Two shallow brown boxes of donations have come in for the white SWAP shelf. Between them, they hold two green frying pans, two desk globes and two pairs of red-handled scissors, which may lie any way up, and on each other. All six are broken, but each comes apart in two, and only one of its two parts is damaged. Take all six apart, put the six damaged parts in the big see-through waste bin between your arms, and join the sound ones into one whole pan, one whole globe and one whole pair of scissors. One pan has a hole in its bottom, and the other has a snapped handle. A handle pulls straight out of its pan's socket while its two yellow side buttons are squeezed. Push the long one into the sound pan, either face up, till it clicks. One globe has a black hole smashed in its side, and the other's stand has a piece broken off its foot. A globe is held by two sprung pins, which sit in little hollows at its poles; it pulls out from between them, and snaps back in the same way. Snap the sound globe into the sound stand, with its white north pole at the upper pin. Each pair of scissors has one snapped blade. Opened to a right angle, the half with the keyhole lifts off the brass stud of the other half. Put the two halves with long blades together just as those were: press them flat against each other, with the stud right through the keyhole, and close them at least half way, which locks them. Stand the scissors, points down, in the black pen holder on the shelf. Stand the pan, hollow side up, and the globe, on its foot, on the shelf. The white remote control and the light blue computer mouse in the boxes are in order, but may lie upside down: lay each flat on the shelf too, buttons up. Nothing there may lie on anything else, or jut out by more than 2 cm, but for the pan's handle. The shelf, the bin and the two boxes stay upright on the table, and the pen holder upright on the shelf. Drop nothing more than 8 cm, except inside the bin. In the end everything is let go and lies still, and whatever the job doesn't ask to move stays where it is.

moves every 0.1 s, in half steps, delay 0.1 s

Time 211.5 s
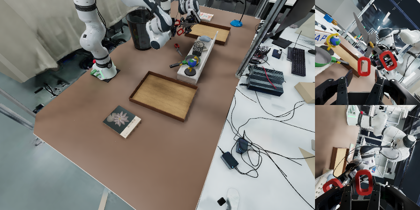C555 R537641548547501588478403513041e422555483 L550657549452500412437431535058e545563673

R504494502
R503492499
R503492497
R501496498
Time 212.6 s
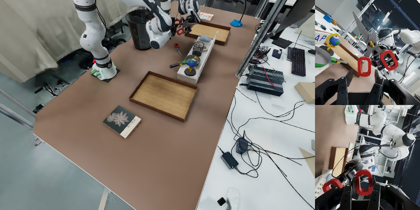C555 R537640549547500588478403512041e422555483 L549657548451500413437431535055e545563672

L485502469
L493500481
L495500487
L493500486
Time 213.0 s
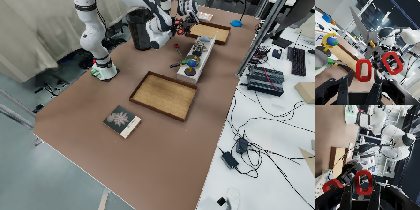C555 R537640549547500588478403512041e422555483 L546657543451500413436431536053e545565670

L492500483
L494502489
L495500491
L494498489
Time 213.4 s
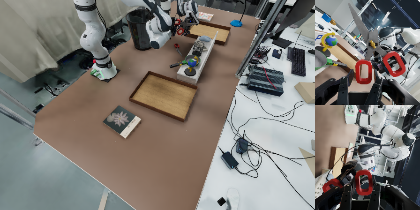C555 R537640549547500588478403512041e422555483 L545658541451500413436431536053e545566669

L493500486
L495502491
hold
hold
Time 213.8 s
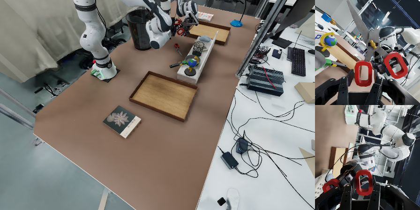C555 R537640549547500588478403512041e422555483 L544658539451500413437431536053e545566668

hold
L501498498500498500460
L500498500500498500460
L500500500500500500460
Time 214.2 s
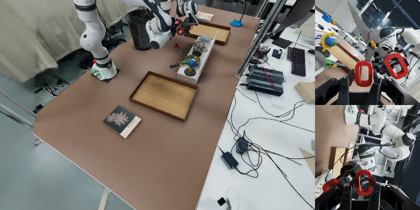C555 R537640549547500588478403512041e422555483 L544658539452500412436431535045e545566668

L499500502500500500460
L499500502500500500460
L499500502500500500460
hold
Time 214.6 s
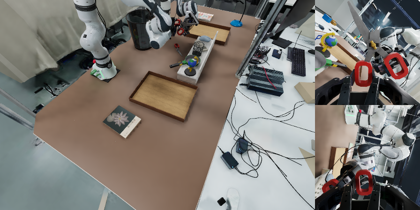C555 R537640549547500588478403512041e422555483 L544658539452500412436431535041e545566668

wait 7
R503494499504500506490 L503502497494500493490
R503488499507500514490 L509504495491500485490
R503484497511500520490 L512506492489500480490
R503484497512500523490 L513508491488502477490
R503486497512500523490 L513508491488502477490
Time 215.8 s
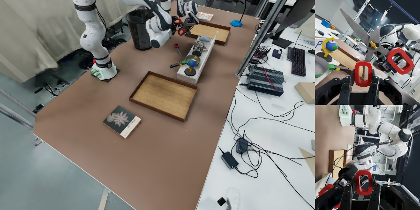C555 R538638549547500588488401506041e421554483 L547658539453500412429441538041e545567668

R504486495511500525490 L511508490488502477490
R504486495511500525490 L511506490487500476490
R504486495509500524490 L511506490487502476490
R506486496510500522490 L513504491488502479490
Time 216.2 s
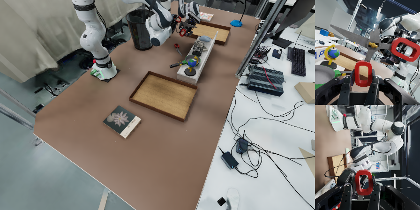C555 R538634548547500588506400497041e418553483 L550659537453500412420458543041e546568666

R507486494510500522490 L513504491488502479490
R506488496509500519490 L510504492491500481490
R506492496508500517490 L508504493492502483490
R503496499505500509490 L502504495495502491490
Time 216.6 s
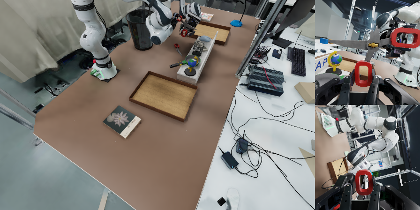C555 R539631548548500588520403490041e417553483 L552659535453500412415474546041e547569665

L499502497
R498502495 L500504504
R496500489 L505504509
R494500489 L504502511
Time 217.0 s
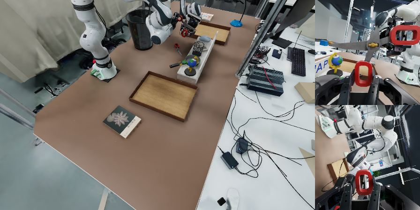C555 R540631547548500588523403488041e417553483 L553659535452499412415476547041e547570664

R492500488 L503502512
R490500493 L506500511
R491502496 L506500507
R494500499 L505500504
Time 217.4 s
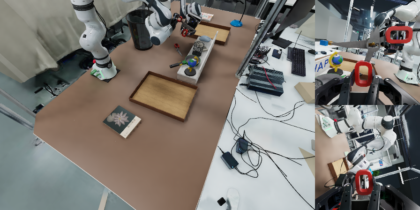C555 R539631545548500588522403488040e416553483 L554660538452499412415476547041e548569665

R494502504
R494502504
R494500504
hold
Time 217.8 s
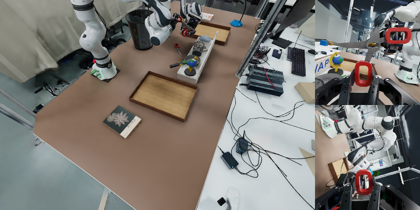C555 R539631544548500588522403488040e416552483 L554659538452499412415476547041e548569665

hold
hold
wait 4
R491500481 L504496520504500500490
R482498463 L510492540507500499490
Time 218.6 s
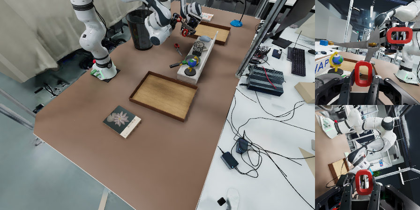C555 R538631544547501588523403488040e415552483 L554660538452500412415476547041e547568666

R472492446 L492474551515500496490
R466488443 L466462546522500495490
R468488448 L446456533527498493490
R471486452 L447456531527498493490
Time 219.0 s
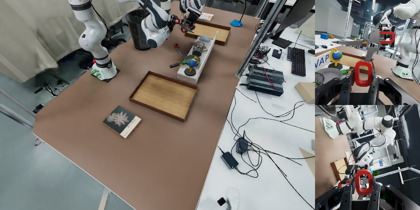C555 R533630534548501588522403488040e411551482 L551655547452512413414473544041e542561676

R476488461 L453462531527498495490
R476488465 L455460532527498495490
R480490471 L448462532527498493490
R482490472 L445464534527496493490
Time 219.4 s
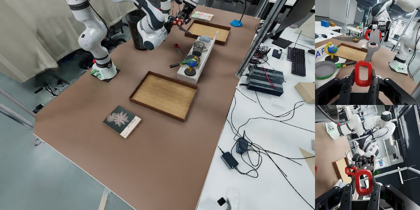C555 R528627526548501588523403488040e406550481 L541646552454531417412470537041e530553690

R487492476 L447470535527496493490
R488494479 L446474537529496494490
R492496490 L444478536529496494490
R495498496 L441482537527496493490
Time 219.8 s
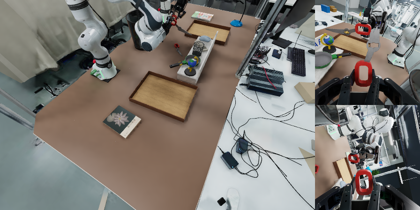C555 R526626521548501588523403488040e403550481 L530640559458549423410468528041e522549703

L440488541527496493490
L442492542529496494490
L444496541529494494490
L442498540528494491490
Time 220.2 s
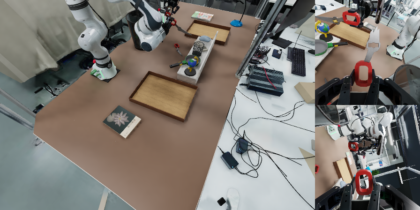C555 R526626521548501588523403488040e403550481 L519637565462563432408467521041e516549711

L442502540526494490490
L443502542526494490490
L446504541526494492490
L444500541526492492490
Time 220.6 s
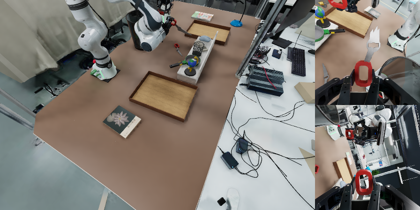C555 R526626521547500588523403488040e403550481 L505637574470579446405471510041e510550719

L443500538526492490490
L443500538526494490490
L446500537526492490490
L445500539526492490490
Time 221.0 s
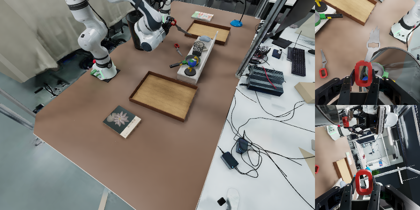C555 R526626521547500588523403488040e403550481 L493638581478589461403476501041e504551723

L443500538525492487490
L443498538525492489490
L446506537525492489490
L444512536525492489490
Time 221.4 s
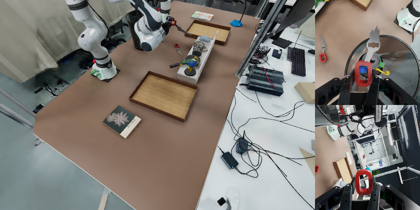C555 R526626521547500588523403488040e403550481 L481638589487596476402484492041e500552722

L447526531525492487490
L452532529525492487490
L461542522522494490490
L471544515517496492490
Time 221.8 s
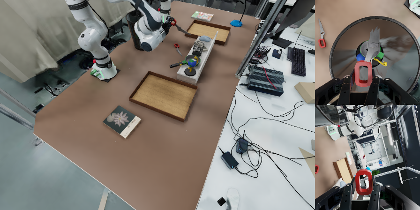C555 R526626521547500588523403488040e403550481 L470644596496600493401495485041e500551716

L485532509509498495490
L491528505
L497528503503498499490
L496532505
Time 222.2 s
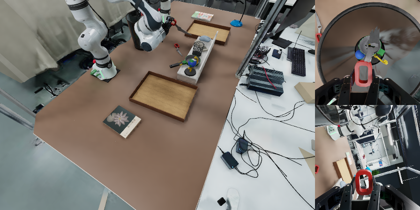C555 R526626521547500588523403488040e403550481 L467650598499600499401499483041e503551709

L497526501
L502518501
L500520504
L500518500
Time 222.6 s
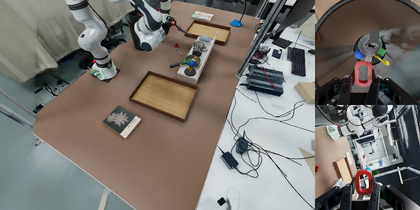C555 R526626521547500588523403488040e403550481 L466655598499600500402499482041e504551707

L500516500
L500516500
L501518503
L501514503
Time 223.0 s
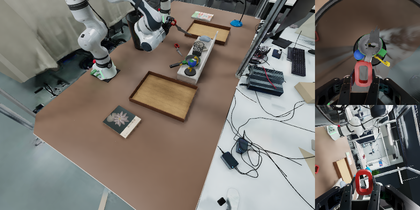C555 R526626521547500588523403488040e403550481 L466658598499600500402499482041e505551705

L501508503
hold
hold
hold
L500502500500500500525
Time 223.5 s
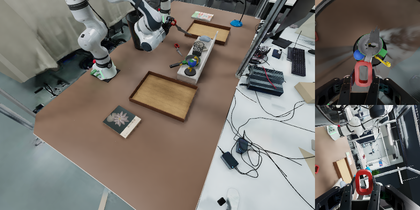C555 R526626521547500588523403488040e403550481 L466659598499600500402499482041e505550705

L500502500500500500525
L500500500500500500525
L500500500500500500518
L500500500500500500509
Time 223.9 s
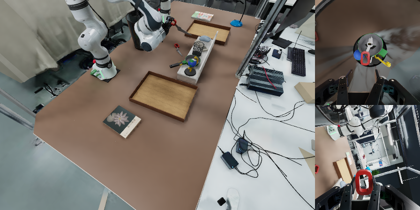C555 R526626521547500588523403488040e403550481 L466659598499600500402499482061e505550705

hold
hold
hold
hold
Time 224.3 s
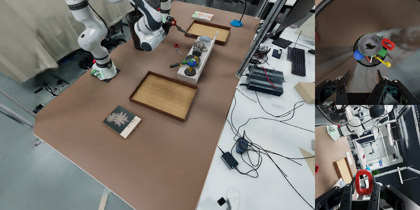C555 R526626521547500588523403488040e403550481 L466659598499600500402499482066e505550705

hold
hold
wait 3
L500476500
L500452500
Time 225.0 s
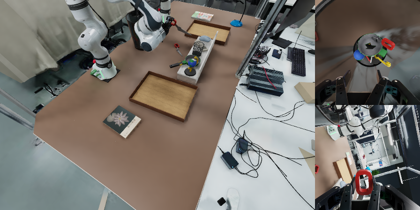C555 R526626521547500588523403488041e403550481 L466659598499600500402499482066e505551706

L513426499
L526422501500498500500
L546438496
L553452495502498501500
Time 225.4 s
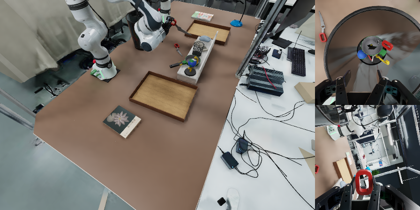C555 R526626521547500588523403488041e403550481 L471645597500600499402500481066e502551711

L561470492
L563476491502496501500
L568488491
L568494491500498500500
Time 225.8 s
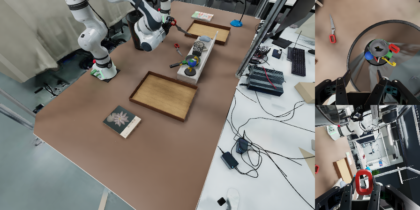C555 R526626521547500588523403488041e403550481 L482640595500600500402500479066e502551712

L570500490500498500500
L570500490500496500500
L569506489
L567512488500498500500
